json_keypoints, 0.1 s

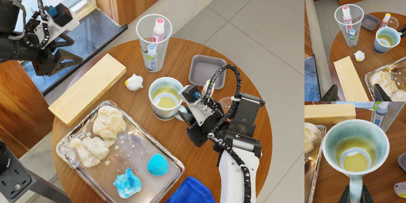R 422 40 88, 3 81 -58, 100 -3 2, 16. L 301 291 242, 72 -27 -64, -35 -94 0, 49. Camera 140 -116 851, 29 29 -91, 70 -72 0
{"right": {"points": [418.0, -57.2, 157.3, 404.4, 40.9, 87.4, 440.0, 39.8, 87.9]}, "left": {"points": [214.4, 323.0, 318.5, 288.6, 258.4, 241.5, 312.8, 323.2, 241.6]}}

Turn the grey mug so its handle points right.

{"right": {"points": [417.9, -58.1, 156.9, 386.3, 40.5, 86.8, 456.5, 38.4, 87.3]}, "left": {"points": [214.6, 323.0, 318.7, 288.8, 258.3, 241.8, 313.1, 323.4, 241.9]}}
